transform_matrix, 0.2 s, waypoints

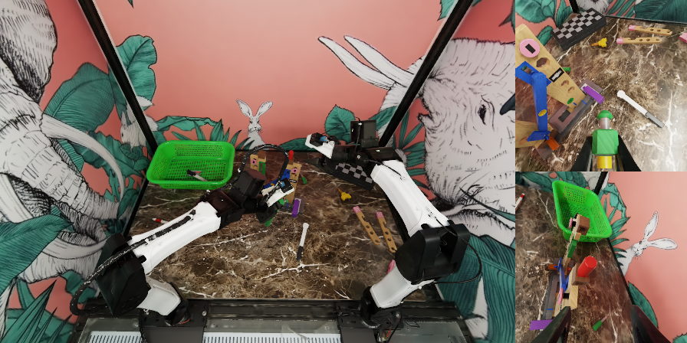R 428 -124 322, 49 73 -47, 85 -30 43, 56. L 281 -16 233, 40 -67 -63, -90 -41 -14, 20. Camera -122 54 879, 64 0 -77, 1 -100 1
right matrix: -0.176 0.853 0.491 0.428 0.612 -0.295 0.733 -0.124 0.771 0.430 -0.471 0.322; gripper: 0.056
left matrix: 0.162 -0.904 0.396 0.281 -0.621 -0.405 -0.671 -0.016 0.767 -0.137 -0.627 0.233; gripper: 0.020

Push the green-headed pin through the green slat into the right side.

right matrix: -0.275 0.813 0.513 0.437 0.618 -0.259 0.742 -0.128 0.736 0.522 -0.431 0.327
left matrix: 0.339 -0.811 0.477 0.306 -0.465 -0.585 -0.665 -0.014 0.818 0.004 -0.576 0.242; gripper: 0.000
